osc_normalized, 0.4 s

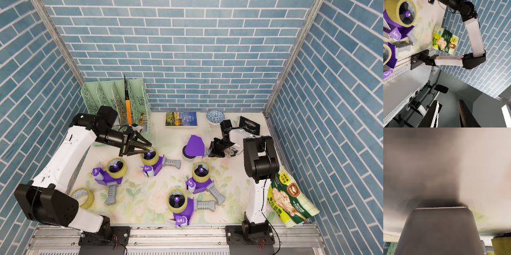R 398 -168 19, 9 47 -88, -100 7 -7, 32. L 237 106 327, -10 -93 -34, 34 -35 87, 26. Camera -124 -48 880, 64 -1 -77, -1 -100 1

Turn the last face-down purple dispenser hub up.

[0.010, 0.002, 0.248, 0.007, -0.005, 0.002, 1.00, -0.009, -0.004, -0.007, 0.008, -0.004, -0.003, 0.43]
